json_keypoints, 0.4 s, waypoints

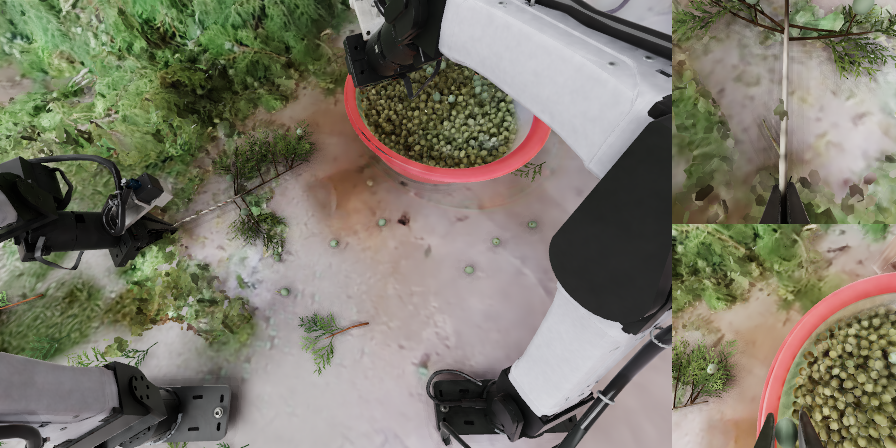R 490 -62 189, 57 21 -79, 34 -94 0, 13. L 286 287 32, 34 -55 -77, -84 -54 2, 3. Camera 50 -6 567, 41 -1 -91, -2 -100 0
{"right": {"points": [421.5, -87.6, 283.7, 484.6, -46.4, 188.8, 496.1, -77.8, 188.7]}, "left": {"points": [246.1, 352.5, 124.2, 276.7, 280.4, 32.5, 296.2, 292.9, 32.1]}}

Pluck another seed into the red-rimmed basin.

{"right": {"points": [430.7, -140.6, 268.4, 493.3, -108.8, 169.8, 500.6, -139.2, 169.6]}, "left": {"points": [246.1, 352.4, 124.0, 278.0, 281.3, 32.3, 294.8, 292.0, 32.0]}}
